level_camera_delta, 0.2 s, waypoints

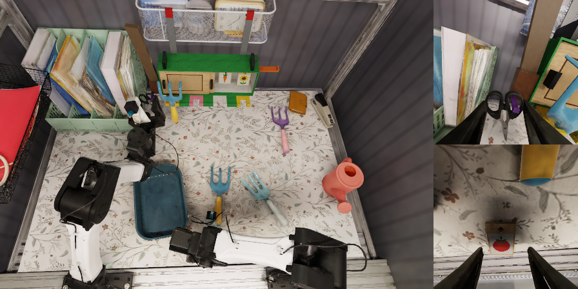R 17 880 67, -2 100 0, 100 2 -9, 68. L -198 720 536, -8 -13 99, 96 -28 3, 57. Camera 908, 5 89 46, 100 -5 0

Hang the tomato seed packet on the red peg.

R494510502499500498501 L505512501498501501459
